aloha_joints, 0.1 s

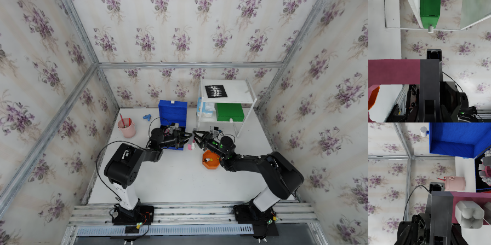R joints 32 95 36 59 -19 90, 351 -13 202, 62 79 0, -1 0 -100, 40. L joints -22 105 43 62 55 -94, 346 18 192, 23 -97 1, 4 2 100, 21. Camera -119 65 882, 63 -2 -77, -1 -100 1
[-0.378, 1.829, 0.759, 1.087, 0.959, -1.643, 0.23, 0.565, 1.660, 0.627, 1.032, -0.340, 1.577, 0.43]

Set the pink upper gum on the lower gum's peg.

[-0.378, 1.826, 0.756, 1.098, 0.961, -1.632, 0.00, 0.524, 1.525, 0.493, 0.995, -0.371, 1.575, 0.43]
